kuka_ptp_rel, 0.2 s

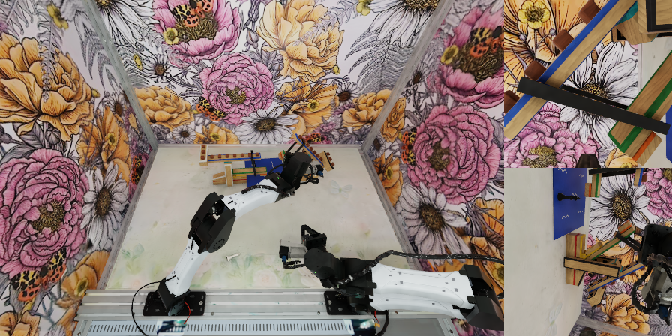R joints 75 46 22 -12 59 -61, 196 -134 162, 94 18 -30, 29 11 95, 0. L joints -51 130 110 -2 -38 79, 479 -120 220, 94 -18 -28, -27 8 -96, 0. Camera -124 54 866, 64 -1 -77, -1 -100 1

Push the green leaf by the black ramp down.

R: PTP_REL {A1 -0.25, A2 -0.50, A3 -0.06, A4 -0.12, A5 -0.52, A6 -0.15}
L: PTP_REL {A1 0.06, A2 -0.07, A3 -0.11, A4 0.16, A5 0.15, A6 0.00}
